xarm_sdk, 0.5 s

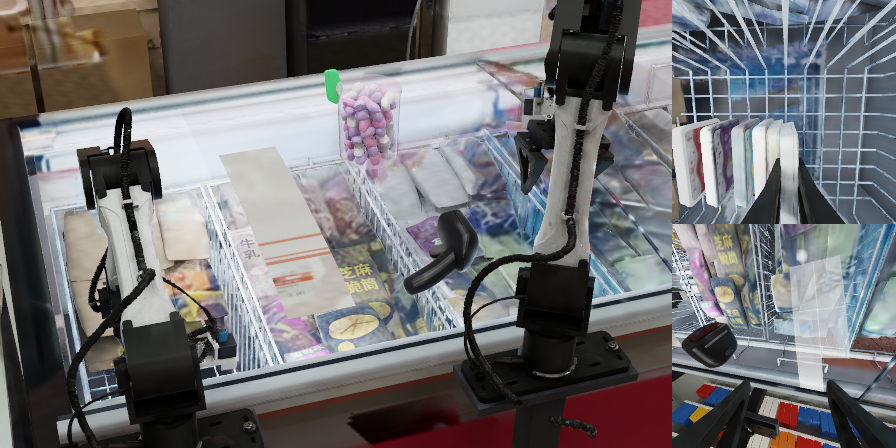R 286 -374 494, 0 20 -98, 0 -98 -20, 79. L 354 165 158, 1 -34 -94, -100 -1 -1, 15. Camera -874 312 1351, 78 -25 -58, -30 -95 0
right.set_servo_cartesian([285.7, -373.7, 494.0, -168.7, 0.3, -0.2])
right.set_gripper_position(711)
left.set_servo_cartesian([353.6, 165.5, 158.5, -179.2, -19.9, -89.9])
left.set_gripper_position(135)

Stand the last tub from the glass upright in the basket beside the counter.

right.set_servo_cartesian([285.7, -373.7, 494.0, -168.8, 0.3, -0.2])
right.set_gripper_position(724)
left.set_servo_cartesian([386.1, 165.2, 159.3, -177.9, -19.7, -90.8])
left.set_gripper_position(108)
